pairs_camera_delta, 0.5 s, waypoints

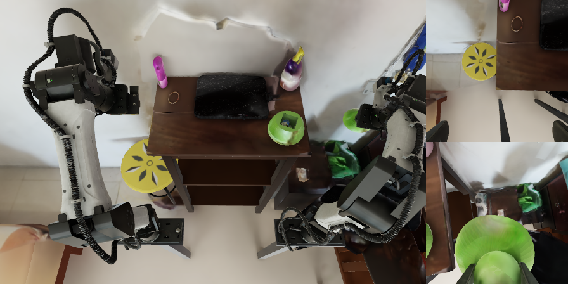R 472 -72 793, 11 -6 99, 98 17 -10, 39. L -244 -100 663, 3 -3 100, 100 -1 -3, 94. Camera 844, -2 -47 -89

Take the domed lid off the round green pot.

R: position x=+1 y=-7 z=-5 rotation rx=+1.2 ry=+0.2 rz=-0.3 grip=-39
